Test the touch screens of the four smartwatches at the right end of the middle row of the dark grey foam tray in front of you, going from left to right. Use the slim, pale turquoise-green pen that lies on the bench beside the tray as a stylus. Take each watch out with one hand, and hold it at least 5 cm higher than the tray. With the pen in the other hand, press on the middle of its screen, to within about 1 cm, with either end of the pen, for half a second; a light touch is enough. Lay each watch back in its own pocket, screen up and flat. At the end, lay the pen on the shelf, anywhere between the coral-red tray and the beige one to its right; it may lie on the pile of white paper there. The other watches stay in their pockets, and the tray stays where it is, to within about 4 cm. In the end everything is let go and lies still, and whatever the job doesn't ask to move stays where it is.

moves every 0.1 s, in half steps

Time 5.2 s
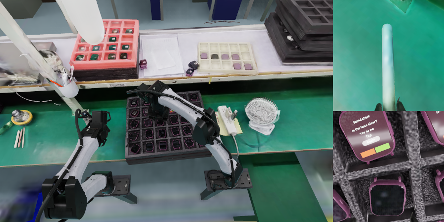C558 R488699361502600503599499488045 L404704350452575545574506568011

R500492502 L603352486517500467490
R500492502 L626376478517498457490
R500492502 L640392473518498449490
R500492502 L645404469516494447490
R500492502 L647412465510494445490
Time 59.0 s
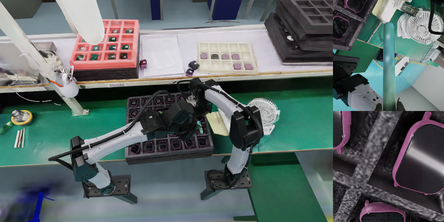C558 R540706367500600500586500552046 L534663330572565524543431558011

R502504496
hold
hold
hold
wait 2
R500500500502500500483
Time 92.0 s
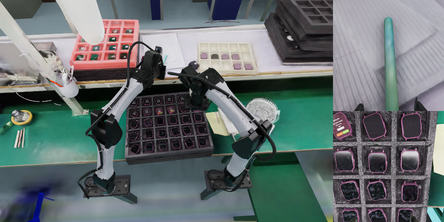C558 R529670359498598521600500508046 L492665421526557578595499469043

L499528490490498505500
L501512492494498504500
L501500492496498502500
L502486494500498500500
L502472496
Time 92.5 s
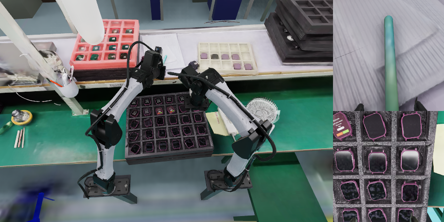C558 R529670359498598521600500508046 L492665420525559577595499469043

L502460496
L506460502
L511462511508498497500
L511462511510498495500
L509462513512498495500
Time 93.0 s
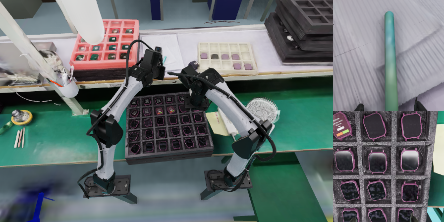C558 R529670359498598521600500508046 L491665418523564574595500469043

L509462513512498495500
L509462511512498495500
L507462513512498495500
L505466508510498495500
L506468506510498495500
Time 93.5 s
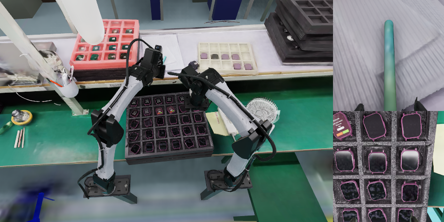C558 R529670359498598521600500508046 L491663419524561576595500470043

L502478502506498496500
L502486498
L502488496
L502490496
L502490498
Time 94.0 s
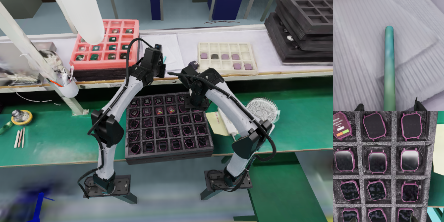C558 R529670359498598521600500508046 L492662420523560577596500471043

L500492498
L500492498
L500496498
L500496498
L500496498
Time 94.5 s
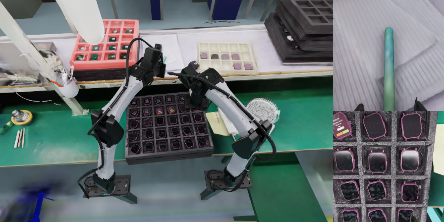C558 R529670359498598521600500508046 L492662420524559577596500471043

L500496498
L500496498
L498496498
L498496498
L498496498
L498496498
L500496498
L502498506
L503500516
L506502525
L510522533
L509554539492500505500
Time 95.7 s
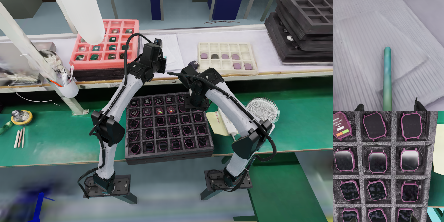C558 R529670359498598521600500508046 L493654422525554580596498471043

L507570539487500507500
L504570532489502507500
L504562526492502505500
L500564520490502505500
L497578516485502507500
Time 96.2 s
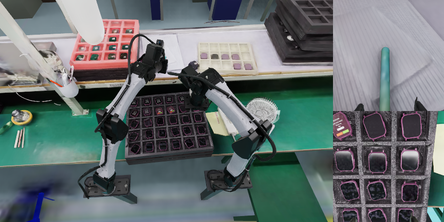C558 R529670359498598521600500508046 L494658424525556579596499471043

L497592516483500507500
L497604516479500508500
L495608514479500508500
L493604512479500508500
L493600510481500507500
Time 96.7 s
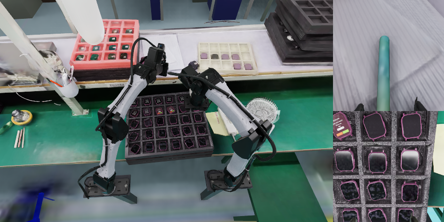C558 R529670359498598521600500508046 L495665425524559577596499471043

L493588510486500505500
L492588499483500507500
L489590491481502509500
L489588485479500508500
L489588481477500508500
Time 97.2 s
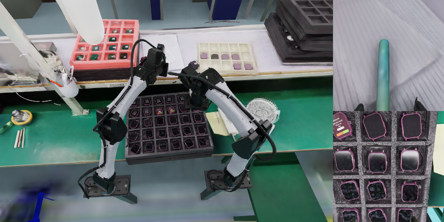C558 R529670359498598521600500508046 L495665426525556579596499471043

L490588479477500510500
L488588477477500510500
L488588475477500510500
L492588473477500508500
L494580477477500508500
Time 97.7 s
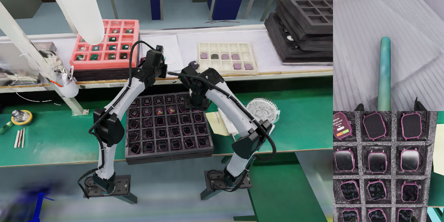C558 R529670359498598521600500508046 L494665423525556579596499471043

L495570482477500508500
L497550486481500507500
L499532486485500507500
L499516490492500505500
L500498494496500502500
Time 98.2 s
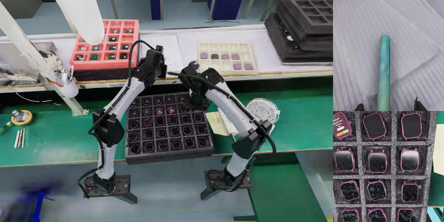C558 R529670359498598521600500508046 L493664421524558578596499471043

L500486494
L498472496
L502480502
L505506508
L505538508492500505500
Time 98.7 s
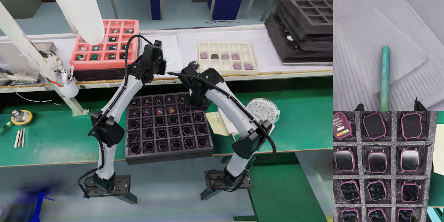C558 R529670359498598521600500508046 L493656419525556579596498471043

L505540508492500505500
L505540510494500506500
L505542510494500506500
L505538508494500506500
L502526506
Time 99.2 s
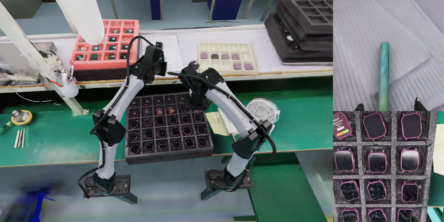C558 R529670359498598521600500508046 L493659420524558578596499471043

L500512502
hold
L498496500
L498496500
L498496498
L500496498
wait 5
L498484494
L497472490
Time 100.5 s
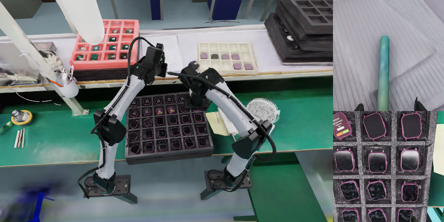C558 R529670359498598521600500508046 L493661420523561576596500471043

L497456482
L498452478
L494456451
L489446429
L483434408506500494500
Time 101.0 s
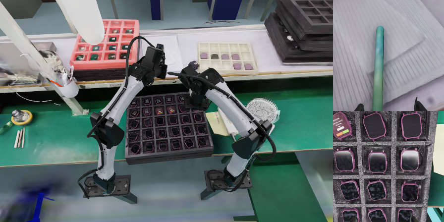C558 R529670359498598521600500508046 L493657412523562575595502469043

L481428404507498492500
L480444416504496494500
L481466430502494496500
L485492457498494498500
L488504479496494498500
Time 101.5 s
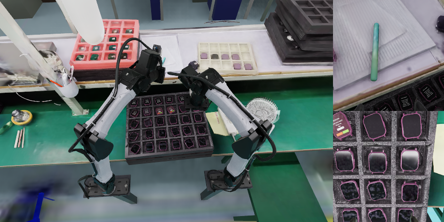C558 R529670359498598521600500508046 L491646398525558578595501469043

L489508491496496498500
L490508493
L490506493
L490504493
L492500495
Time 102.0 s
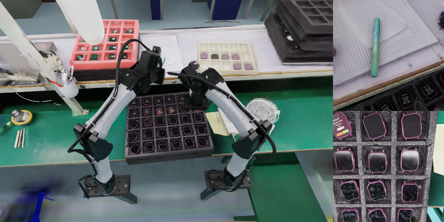C558 R529670359498598521600500508046 L491647397524559577595501470043

L494496498
L496496500
hold
hold
hold
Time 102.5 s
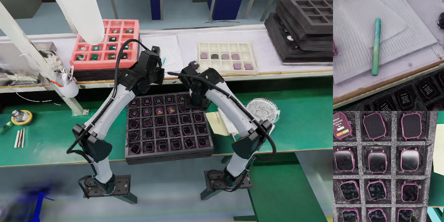C558 R529670359498598521600500508046 L490647397524559577595500470043

hold
hold
hold
hold
hold
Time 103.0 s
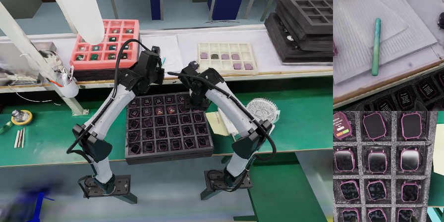C558 R529670359498598521600500508046 L490647397524559577595500470043

hold
hold
hold
hold
hold
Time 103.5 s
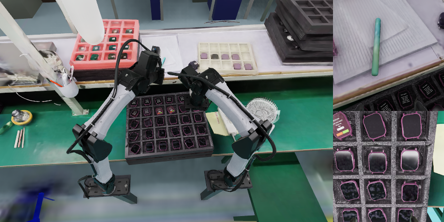C558 R529670359498598521600500508046 L490647397524559577595500470043

done
